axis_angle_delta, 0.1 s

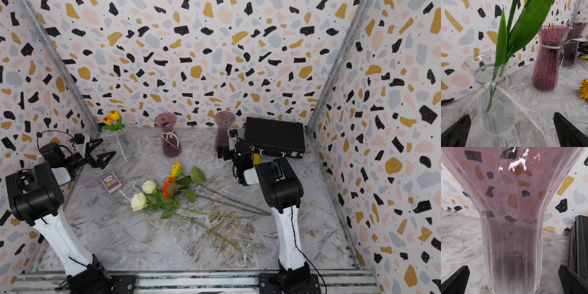R 566 -118 109, 93 31 -20, 31 -95 0, 98. L 501 406 143, 73 -68 -9, -68 -73 0, 97. Camera -132 -60 888, 65 -2 -76, -1 -100 2

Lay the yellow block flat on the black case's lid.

right position: -2.8 -1.0 4.4; rotation: 0.41 -0.89 -0.17 4.7
left rotation: -0.49 0.87 0.03 0.2; gripper: 9.8
